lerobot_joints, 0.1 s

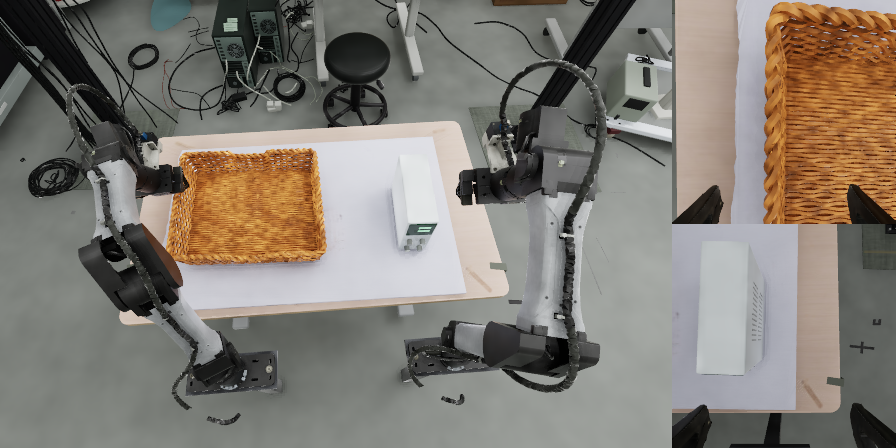R joints -13 77 97 -84 -7 -11, 272 -304 283, 45 1 -89, -1 -100 -2, 93. L joints 23 112 102 -59 13 18, 433 402 140, 40 -7 -91, 2 -100 9, 82. Camera -94 12 894, 46 -2 -89, -8 -100 -1
{"right_j1.pos": -13.0, "right_j2.pos": 77.1, "right_j3.pos": 97.0, "right_j4.pos": -84.3, "right_j5.pos": -6.7, "right_j6.pos": -11.2, "right_grip.pos": 100, "left_j1.pos": 22.9, "left_j2.pos": 112.0, "left_j3.pos": 101.8, "left_j4.pos": -59.3, "left_j5.pos": 12.7, "left_j6.pos": 18.2, "left_grip.pos": 88}

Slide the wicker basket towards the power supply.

{"right_j1.pos": -13.0, "right_j2.pos": 77.1, "right_j3.pos": 97.0, "right_j4.pos": -84.3, "right_j5.pos": -6.7, "right_j6.pos": -11.2, "right_grip.pos": 100, "left_j1.pos": 23.3, "left_j2.pos": 115.4, "left_j3.pos": 104.2, "left_j4.pos": -58.2, "left_j5.pos": 14.9, "left_j6.pos": 19.0, "left_grip.pos": 86}
